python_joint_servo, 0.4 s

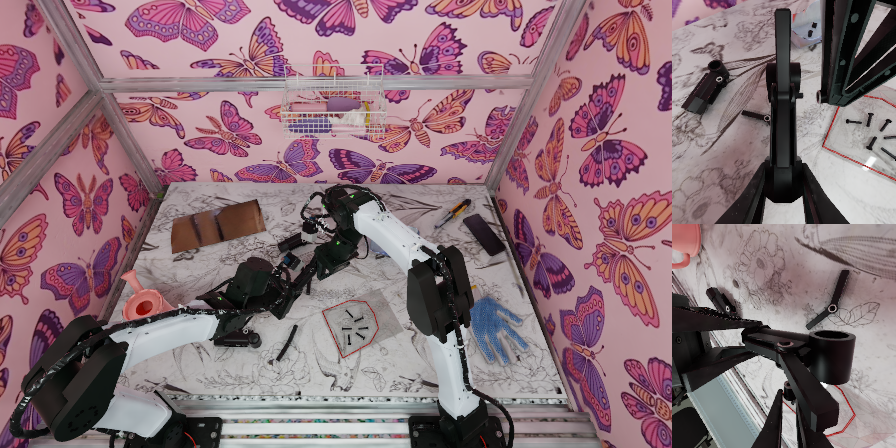R joints 31 122 111 -74 -28 -11, 328 -16 125, -20 44 -88, 63 -62 -46, 10. L joints -37 85 40 3 3 3, 307 59 91, 55 -50 -66, -67 -74 0, 30. Camera -116 -51 884, 62 0 -78, 0 -100 -1
right.servo_j([0.549, 2.132, 1.933, -1.298, -0.492, -0.197])
right.gripper.move(0.010)
left.servo_j([-0.653, 1.475, 0.704, 0.044, 0.057, 0.061])
left.gripper.move(0.030)

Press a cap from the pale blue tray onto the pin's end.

right.servo_j([0.553, 2.128, 1.940, -1.294, -0.492, -0.192])
right.gripper.move(0.000)
left.gripper.move(0.000)
